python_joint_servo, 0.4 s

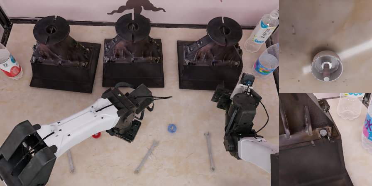R joints 4 89 25 42 19 7, 394 -335 113, 90 -27 -35, -29 -96 1, 93. L joints -47 111 81 -60 1 -22, 245 42 61, 1 -1 -100, -41 -91 0, 35. Camera 2 1 873, 43 -1 -90, 1 -100 2
right.servo_j([0.068, 1.551, 0.441, 0.731, 0.326, 0.116])
right.gripper.move(0.093)
left.servo_j([-0.824, 1.943, 1.417, -1.039, 0.012, -0.387])
left.gripper.move(0.035)

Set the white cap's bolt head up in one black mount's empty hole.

left.servo_j([-0.809, 2.016, 1.431, -0.970, 0.012, -0.373])
left.gripper.move(0.034)
